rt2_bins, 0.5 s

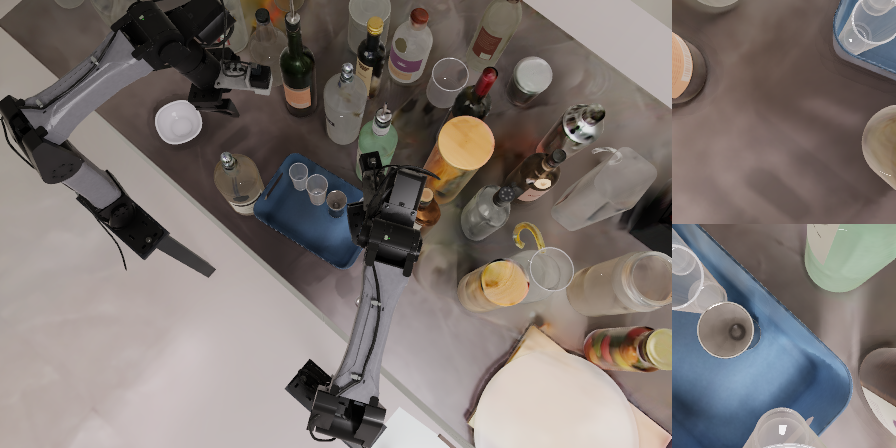R 316 -120 228, 26 37 -89, 79 -61 -2, 47. L 310 202 251, 20 -34 -92, -85 -52 1, 54. Camera 82 -225 1218, 17 13 -98, 65 -76 1

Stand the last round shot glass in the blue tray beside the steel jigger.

0 132 139 126 128 128 134 137 128 128 128 128 128 128 106
